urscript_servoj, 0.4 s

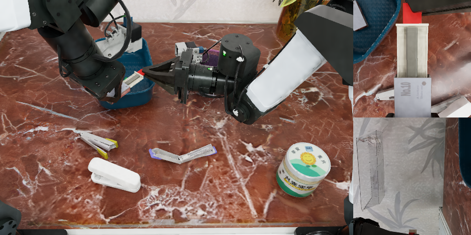R joints 36 118 47 70 -42 92, 318 68 154, 20 98 0, -4 1 -100, 4. L joints -34 79 66 -59 1 6, 245 138 164, 25 -20 -95, -64 -77 -1, 30. Camera -164 24 571, 65 -2 -76, -1 -100 2
servoj([0.6293, 2.0574, 0.8142, 1.2274, -0.7381, 1.6022]) # right
rq_move(245) # right
servoj([-0.5852, 1.3730, 1.1548, -1.0306, 0.0252, 0.1039]) # left
rq_move(172) # left

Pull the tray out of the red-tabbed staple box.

servoj([0.6353, 2.0727, 0.8070, 1.2764, -0.7297, 1.6433]) # right
rq_move(196) # right
servoj([-0.5852, 1.3730, 1.1548, -1.0289, 0.0227, 0.1039]) # left
rq_move(179) # left
